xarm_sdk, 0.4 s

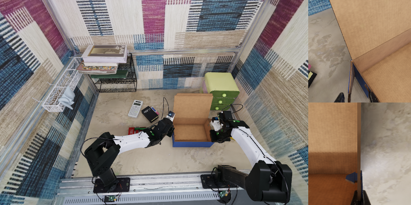R 214 -315 93, 17 5 -99, -3 -100 -5, 5. L 314 -48 130, 70 -44 -57, -56 -83 -3, 29. Camera -109 46 883, 63 0 -78, -3 -100 -3
right.set_servo_cartesian([213.7, -315.5, 92.7, -176.9, -9.4, -2.1])
right.set_gripper_position(44)
left.set_servo_cartesian([313.8, -47.9, 129.7, -176.6, -55.4, -36.6])
left.set_gripper_position(261)

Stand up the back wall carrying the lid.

right.set_servo_cartesian([213.6, -320.8, 91.7, -179.5, -9.4, 0.4])
right.set_gripper_position(0)
left.set_servo_cartesian([308.0, -41.0, 127.6, -181.4, -44.1, -30.0])
left.set_gripper_position(254)
